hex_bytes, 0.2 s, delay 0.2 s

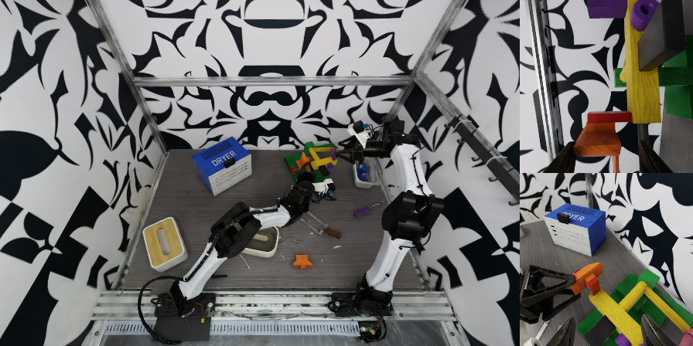R 312 606 601, -83 39 40, 43 -1 90, 60. L 198 703 580, 24 0 97, -1 100 0, 54. Camera 894, 0 78 62, 100 0 0

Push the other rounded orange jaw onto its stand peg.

8008008008008008005D88148CB6E866D7DA8066C6
